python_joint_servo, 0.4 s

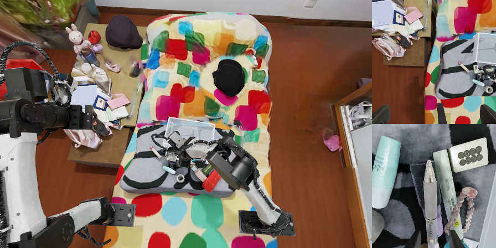R joints 51 140 82 -25 -5 -34, 259 37 47, 1 15 -99, 100 -8 -1, 29. L joints 13 77 98 -84 6 11, 276 352 478, 45 -1 -89, -1 -100 0, 94. Camera 26 17 1016, 41 1 -91, 5 -100 1
right.servo_j([0.893, 2.447, 1.434, -0.435, -0.087, -0.588])
right.gripper.move(0.029)
left.servo_j([0.219, 1.352, 1.715, -1.471, 0.108, 0.198])
left.gripper.move(0.094)

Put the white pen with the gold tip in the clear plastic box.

right.servo_j([0.898, 2.471, 1.447, -0.424, -0.078, -0.593])
right.gripper.move(0.030)
